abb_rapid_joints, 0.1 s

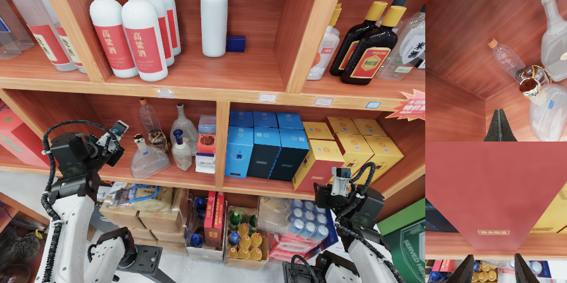R joints -20 41 14 -2 -19 -8, 272 -350 130, 89 3 -46, 2 -100 -3, 45. L joints 26 42 40 -15 21 47, 289 382 291, 96 7 -26, -12 -77 -63, 0. Camera -107 12 734, 68 7 -73, 11 -99 0
T_ROB_R: MoveAbsJ [-20.0,41.2,14.1,-2.2,-19.1,-8.4], vmax, fine, tool0;
T_ROB_R: g_MoveTo 44.7;
T_ROB_L: MoveAbsJ [25.6,41.7,40.0,-14.7,21.0,46.8], vmax, fine, tool0;
T_ROB_L: g_MoveTo 0.0;

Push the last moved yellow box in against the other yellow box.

T_ROB_R: MoveAbsJ [-19.9,40.4,13.3,-0.1,-18.1,-8.1], vmax, fine, tool0;
T_ROB_R: g_MoveTo 45.0;
T_ROB_L: MoveAbsJ [25.7,42.0,39.1,-15.2,21.2,46.6], vmax, fine, tool0;
T_ROB_L: g_MoveTo 0.6;
